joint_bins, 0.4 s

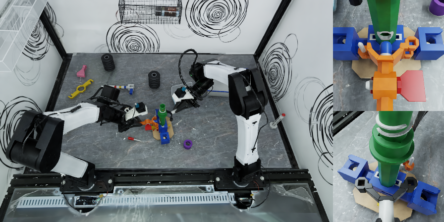R joints 20 121 88 -73 -54 -112, 283 -58 111, -42 70 -58, 85 53 3, 12. L joints -21 81 37 -20 38 53, 231 107 86, 11 -70 -70, -99 -15 -1, 13. Camera -196 20 860, 53 -4 -85, -3 -100 3

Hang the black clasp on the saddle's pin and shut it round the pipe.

130 130 132 126 129 127 0 128 128 128 128 128 128 0
